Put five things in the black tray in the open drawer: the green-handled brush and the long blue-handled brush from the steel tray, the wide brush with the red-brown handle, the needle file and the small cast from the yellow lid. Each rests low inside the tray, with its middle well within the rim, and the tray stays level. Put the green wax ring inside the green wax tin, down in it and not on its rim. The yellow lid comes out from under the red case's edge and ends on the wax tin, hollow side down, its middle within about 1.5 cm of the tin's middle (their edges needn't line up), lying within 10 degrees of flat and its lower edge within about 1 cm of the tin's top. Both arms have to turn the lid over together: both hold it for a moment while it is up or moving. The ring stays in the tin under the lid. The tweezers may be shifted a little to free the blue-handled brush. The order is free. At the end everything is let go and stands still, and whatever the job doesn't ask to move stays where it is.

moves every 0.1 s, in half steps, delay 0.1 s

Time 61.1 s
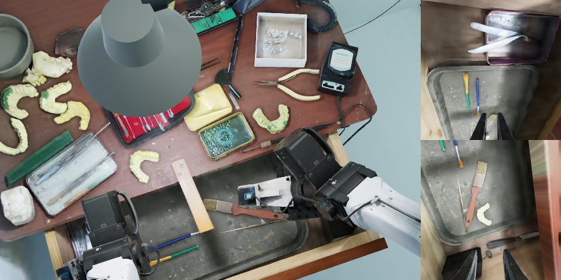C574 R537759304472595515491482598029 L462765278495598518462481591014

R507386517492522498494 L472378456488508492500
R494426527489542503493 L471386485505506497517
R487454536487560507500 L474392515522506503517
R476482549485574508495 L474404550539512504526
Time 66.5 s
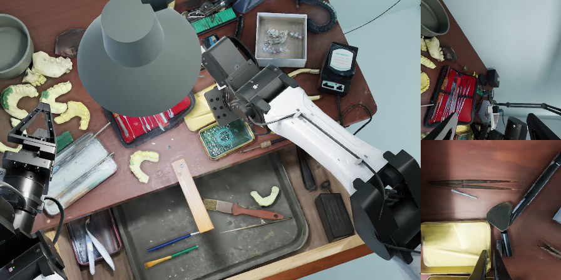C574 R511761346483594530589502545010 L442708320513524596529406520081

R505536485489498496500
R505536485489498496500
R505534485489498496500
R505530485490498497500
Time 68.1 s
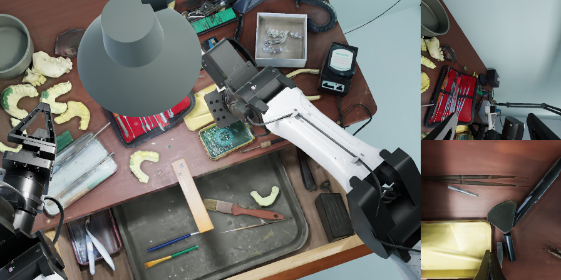C574 R511764345483594528589502545002 L442708320513524596529406520081

R508526488493498496500
R508526488494498494500
R510528488492498493500
R507506492499500491500
R501484498505500489500
R500476500511500487500
R502472501514498483500
R507464504514500483500
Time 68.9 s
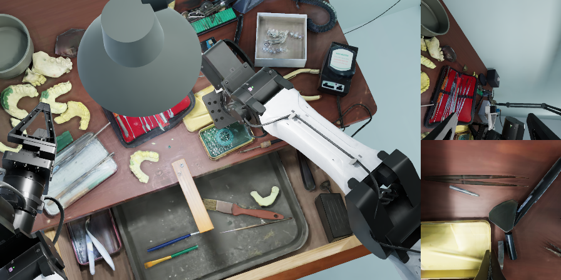C574 R510763344486594530589499545002 L442708320513524596529406520081

R516456509514500483500
R526442517513500485500
R533428527512500489500
R539404535511500497500
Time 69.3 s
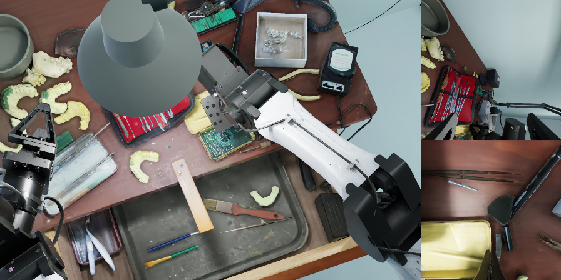C574 R513760344494595531588491546002 L442708320513524596529406520081

R540384540511498504500
R544364541512500514500 L516500503506508506500
R541340536514498523500 L534500506512514510500
R519336519499502544500 L561500513524526518500
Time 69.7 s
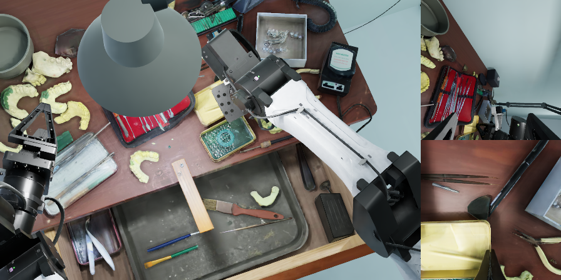C574 R520752348492595530590493544002 L443709320515523596531406517081

R498340506485506560500 L583496517534536525500
R484360491473510573500 L602492523542546532500
R483382474461512578500 L610486524547550536500
R479392460453512582500 L609478521551550537500
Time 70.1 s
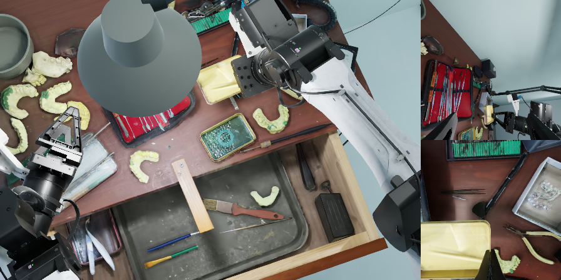C574 R521741349467593516590526535002 L456713323533511594542409496081

R471386458454514586500 L610472518555550538500
R467378450455514589500 L611472514555550538500
R466374447457514589500 L613476508555550540500
R462370448462512593500 L611480506555550538500
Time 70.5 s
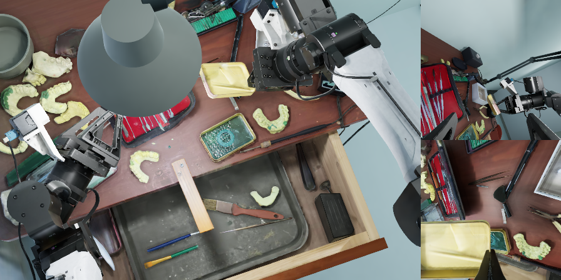C574 R519736341437578497577563510002 L472713325554498584550420466081

R462368453466512594500 L612478504555548538500
R462372453466514594500 L610474505557548539500
R463374457468514595500 L608472502557548539500
R464382461470514595500 L604474501556546536500
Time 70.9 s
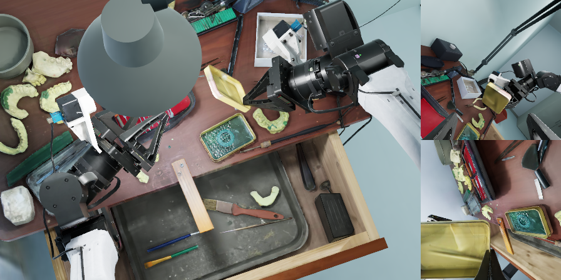C574 R517733332415552490553583483002 L486713327572491569549437440081

R465386466472512596500 L599482499552544533500
R469392480480510584500 L580488498542536526500
R474398481485508575500 L564492497533528521500
R484398484495504561500 L537492497521516513500
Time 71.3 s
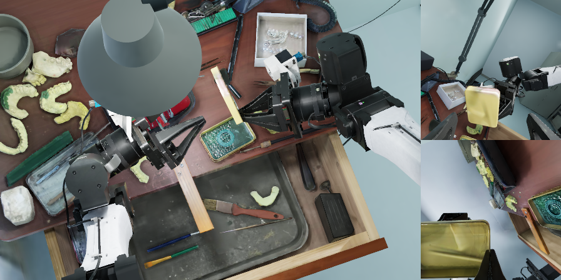C574 R513732329403522494522588459002 L499712326586490549542459419081

R488402484503500549500 L521492500514508509500
R492412487510496537500 L511494504509504505500
R494424494515496526500 L510496507506502502500
R496436499518496516500 L510494507
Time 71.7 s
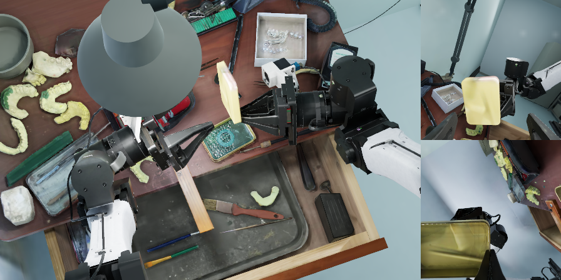C574 R512727327400508495509589455002 L500712326588490547541463416081

R499450497515496511500 L508494509
R499460496514496509500 L508496509
R499462497514498509500 L510496509
R499464497517498507500 L510496509
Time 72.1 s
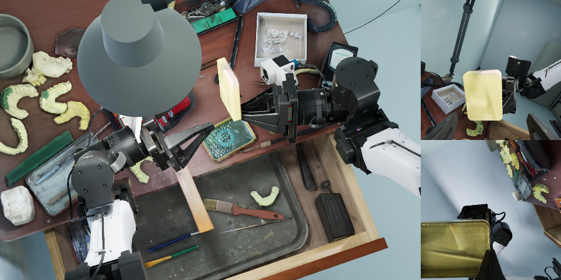C574 R512725327400506495508589455002 L500712325588490547541464416081

R499464497517498507500 L507496511
R499466497515498507500 L507496511
R499466497515498507500 L508496509
R499466497515498507500 L510498509
R499466497515498507500 L510498509
R499466497515498507500 L508498509
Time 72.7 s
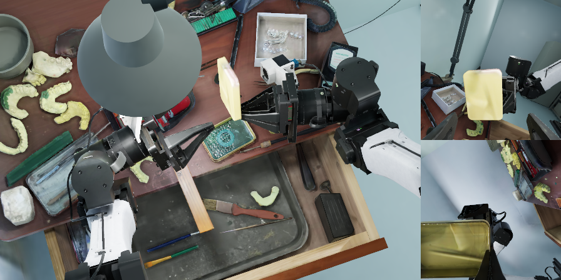C574 R512725327400506495507589455002 L500711325588490547541464416081

R499468497515498507500 L508498509
R499472497511498504500 L510498509
R499476497510498503500 L510498509
R499478497508500502500 L508498509
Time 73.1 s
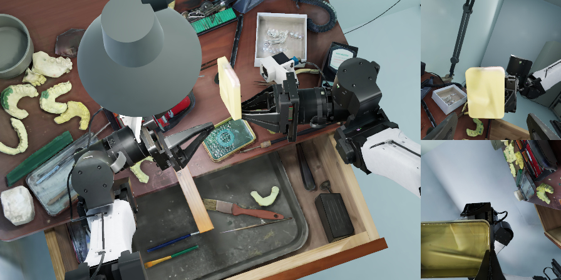C574 R512724327400504495506590458002 L500711325588490547541465416081

R501478498508500502500 L508498509
R500478500508500502500 L508498509
R500478500508500502500 L510498509
R500478500508500502500 L510498509
R500478500508500502500 L508498509
R500478500508500502500 L506498508
R500478500508500502500 L506498508
R500480500508500502500 L506498508
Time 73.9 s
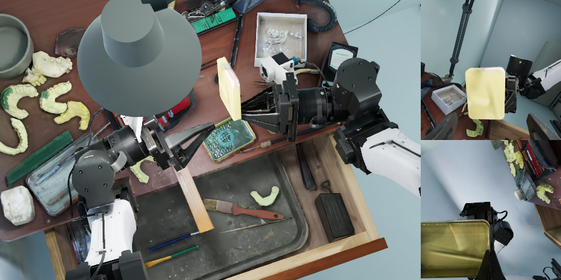C574 R512723327400504494506591458002 L501711326588490547541465416081

R500482500506500502500 L506498508
R500490500 L506498508
R499494502 L506498508
R499496502 L505500506
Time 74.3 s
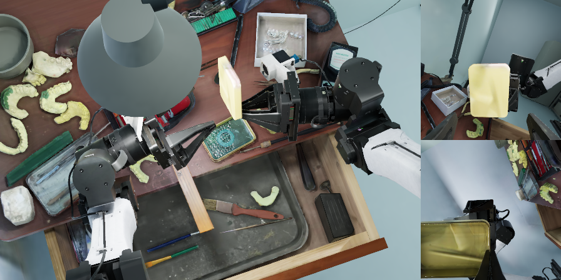C574 R512721327400504495506592460002 L502711326588490546540465415081

R499496502 L500500506
R499496502 L496502505
R499496502 L496502505
R499496502 L497502503
R499496502 L497500503
R499496502 L497500503
L497500503
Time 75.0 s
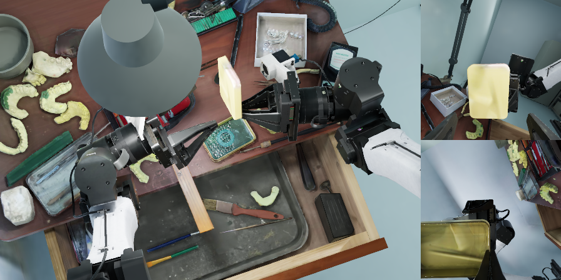C574 R512721327400504495506592461002 L502711326588490546540465415081

L497500503
L497500503
L497500503
L514502515498502499500
L528502524500506500500
L533502523499506502500
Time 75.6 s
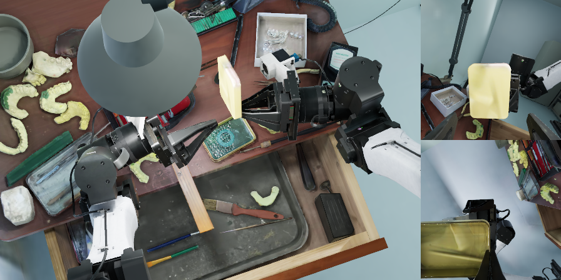C574 R512721327400504495506592461002 L503711328589490545539465415081

L534504519
L526504517499502502500
L520498517
L519496514
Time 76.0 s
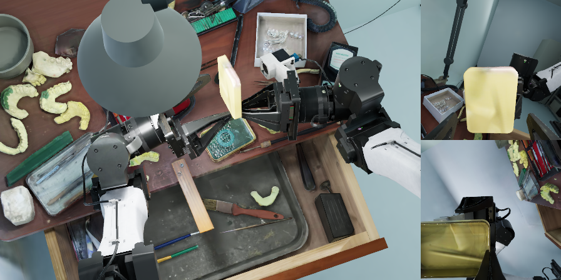C574 R512721327400504495506592461002 L508711331590490543537465414081

L517500512
L517502512
L517500512
L517498512
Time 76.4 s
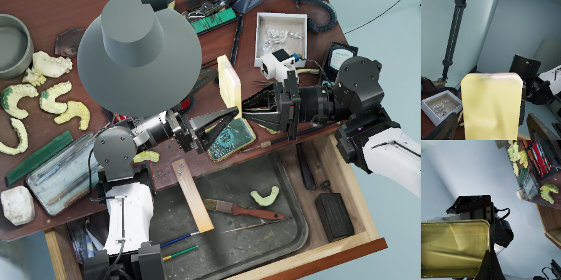C574 R512721327400504495506592461002 L511711332590490543537465414081

L512500508
L507502504
L503502503
L501502503502500501495
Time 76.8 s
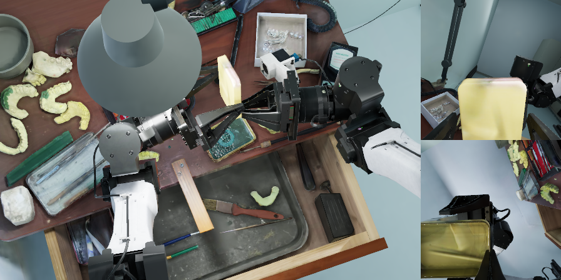C574 R512721327400504495506592461002 L512711333590490543537465414081

L502500501502502501495
L502500501502502501491
L502500501502502501491
L503498499502502501491
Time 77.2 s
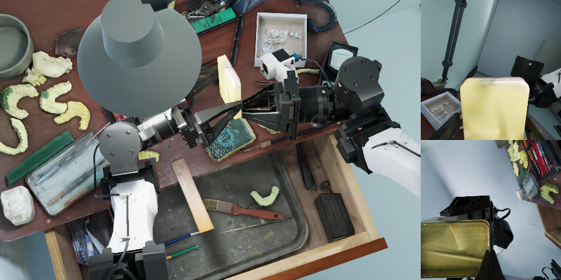C574 R512721327400504495506592461002 L512711333590490543537465414068

L503498499502502501491
L503498499502502501491
L503498499502500501491
L503498499502500501495
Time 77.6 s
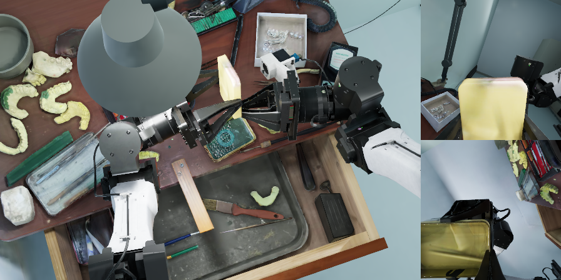C574 R512721327400504495506592460002 L512711333590491543537465414064

L503498499502500501495
L503498499502500501495
L501498498500500500506
hold
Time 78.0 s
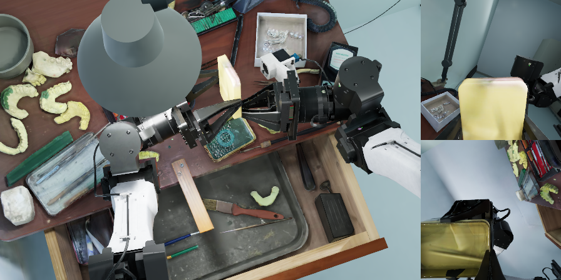C574 R512721327400504495506592460002 L512711333590491543537465414064

hold
R501500498502500501520
R501498498502498501520
R500500500502500501514
hold
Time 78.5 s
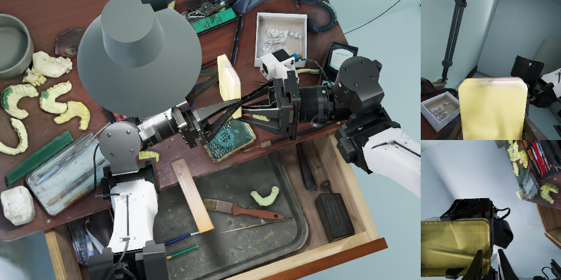C574 R512721327400504494506592461020 L512711333590490543537465414064

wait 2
R519500506
R539502510
R579496523503506497500 L500496513496494499500
R615492536504514495500 L500494527492488500500
R635484551506528494500 L496496553482472505500
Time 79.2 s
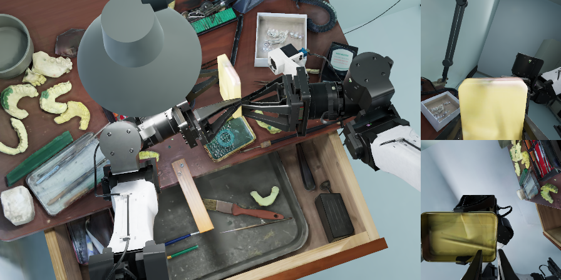C574 R524716332400503499503594467020 L512713335588492546540461417064

R636484553508536494500 L494492573474460511500
R624478560509546492500 L493496577471452526500
R615474567511554491500 L492506573467450538500
R599468571511558491500 L491536548461456557500
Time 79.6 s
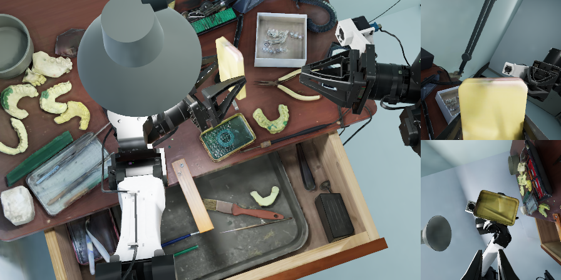C574 R544706341402503522499598480020 L513715346576510564561455434064

R591468572513562493500 L492566525454462572500
R569482561506552495500 L490590484449476589500
R555494553501544496500 L490598453445490602500
R535510536496530499500 L485598414443512616500
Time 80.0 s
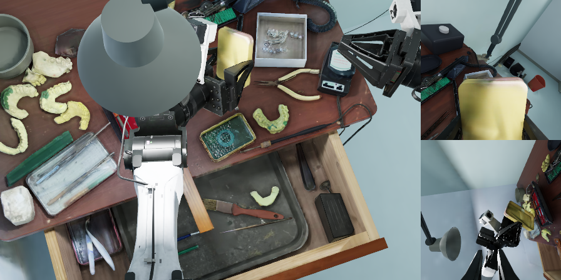C574 R553699348409502542497599490020 L515726347555553564583472451064

R523518526492520498500 L479596387440530624500
R517522518492514500500 L472614382435544614500
R514522515492510500500 L467644383428548601500
R515520513492510500500 L464646409436536572500
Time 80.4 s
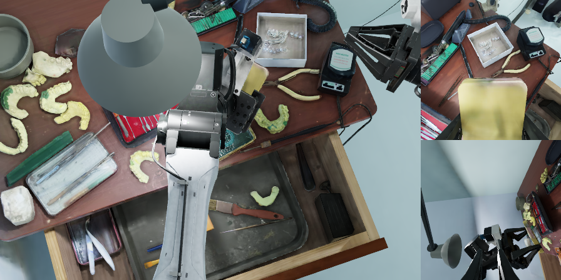C574 R554699349411502545497599490020 L516737335526588539579504438064

R513520512492510500500 L463624430448522545500
R513520512492510500500 L471568458470512522500
R513520512492510500500 L484520484489506509500
R513520511492508500500 L492498500
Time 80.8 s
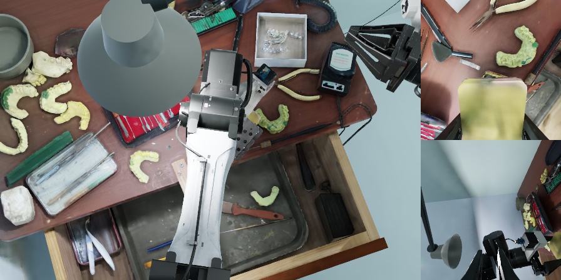C574 R554699350411502545497599490020 L512749328515597521573504431064

R513520511492508500500 L495496503
R513520511492508500500 L497496503
R513520511492508500500 L499496504
R513520511492508500500 L499496504
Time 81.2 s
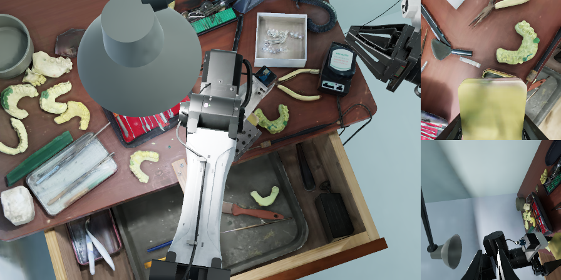C574 R554699350411502545497599490020 L512749327514597521572505431064

R513520511492508500500 L496496505
R512520510492508500500 L496496505
R506518506492506500500 L498496506
R503516503494504500500 L499498504
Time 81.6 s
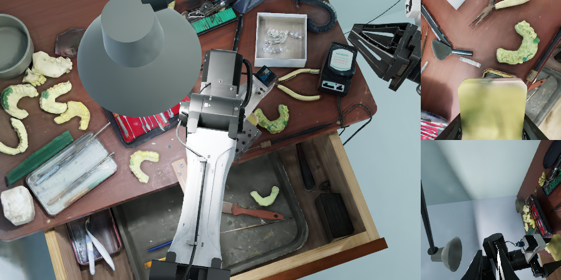C574 R556699351412503548497599489020 L512749328514597522572505431064

R502514501 L499498504
R500514500
R500514500
R500514500 L497498503
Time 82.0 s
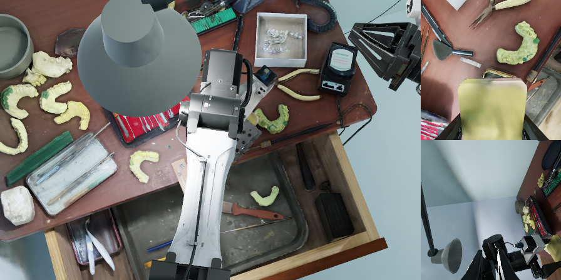C574 R556700351413503549497599488020 L512749328514597522572505431064

R500514500
R500514500
R501514498 L502504501
R500512500 L501508498
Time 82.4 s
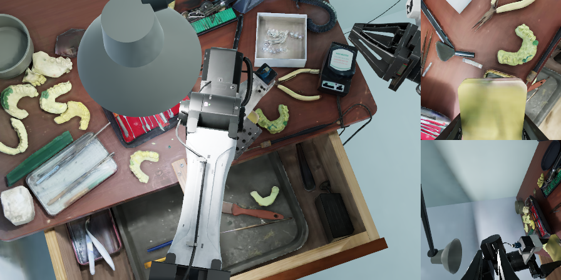C574 R556700351413503549497599487020 L512748328515596522572505431064

R500508500 L501510498
R500504500 L501508498
R500504500 L501508498
R500504500 L503508499
R500504500 L501508498
R500504500 L500508500
R500504500 L497524495494498500500
R500504500 L496542492489498503500
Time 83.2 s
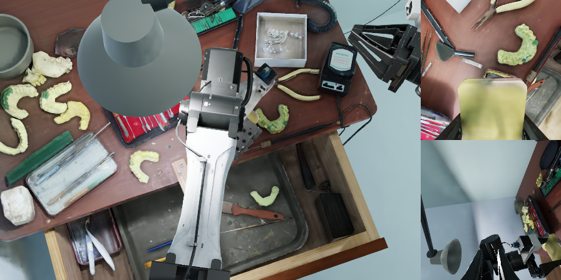C574 R556701351413504549497599487020 L512748328514596522572505431064

L495554490486498504500
L495558490484498503500
L495550490487498502500
L496540492491498503500
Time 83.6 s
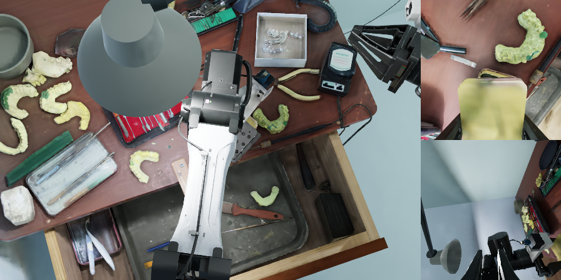C574 R556701351413504549497599487020 L512756327513598515572501431064

L495530494493498502500
L495528494493498502500
L497526495493498502500
L497526495493498502500
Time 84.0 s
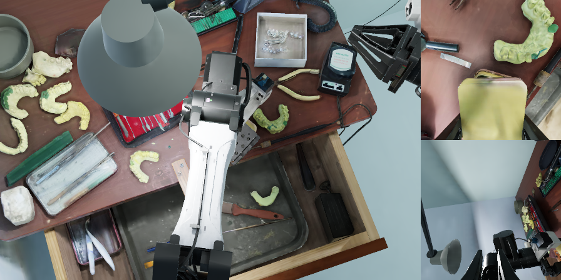C574 R556701351413504549497599487020 L512758326513598513572500431064

L495526494493498502500
L496526492493498502500
L496526492493498502520
L496526492493498502520
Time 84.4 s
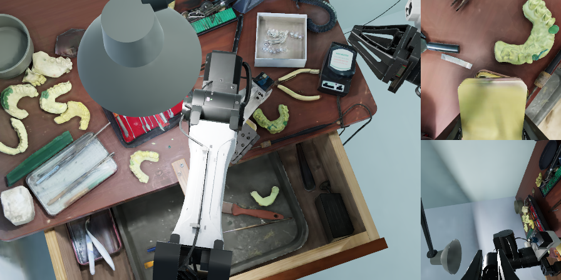C574 R556701351413504549497599487020 L512759326513598512572499431077

L496524492493498502513
L496516492
L497510495
L497510495
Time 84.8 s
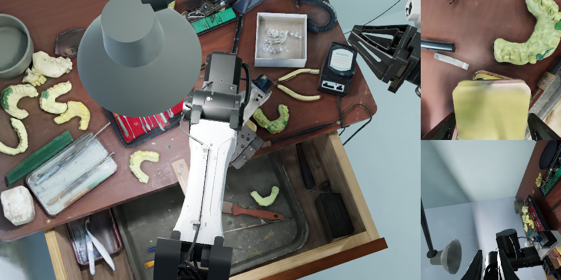C574 R556701351413504549497599487020 L512760326513599511572499431084

L497492497502498501500
L497476501506498500500
L499448504513498500500
L500420508520498498500
L463368510531480495500
L427326511543462490500
L382338501544438487500
L353370494541422483500
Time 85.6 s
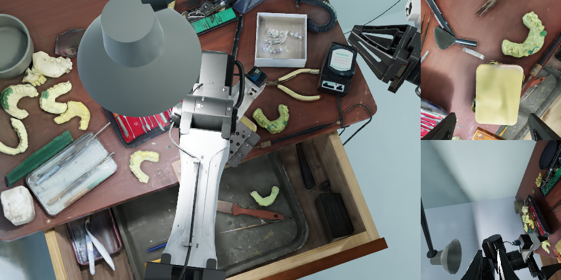C574 R556701351413504549497599487020 L501739326513595530584506445084

L345422479531414480500
L350458472526412479500
L368476467524418478500
L381474465527422481500
